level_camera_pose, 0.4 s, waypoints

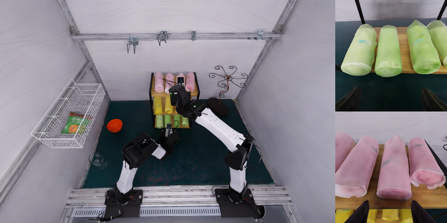R 66 519 583, 2 35 93, 100 -3 -1, 60. L 2 838 534, -1 34 94, 100 2 0, 79. Camera 892, -1 76 65, 100 1 0
R516630396502535593600497499060 L500710384499534594600502500079

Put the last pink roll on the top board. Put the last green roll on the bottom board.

R516625383502533594600500497080 L500705377504532595600500496080
